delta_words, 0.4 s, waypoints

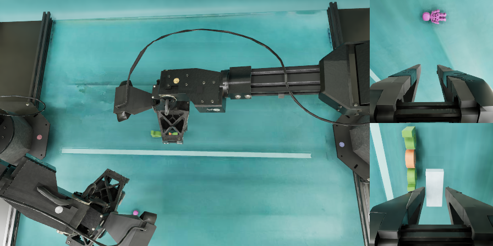R -26 635 187, 1 100 0, 2 0 100, 20. L -171 614 -23, -1 100 0, -44 0 -90, 17. Camera 692, -1 96 27, 100 1 0

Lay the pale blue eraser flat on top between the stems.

R left 4 up 8 near 2 tipleft 1 close 6 L right 0 tipaway 0 open 1
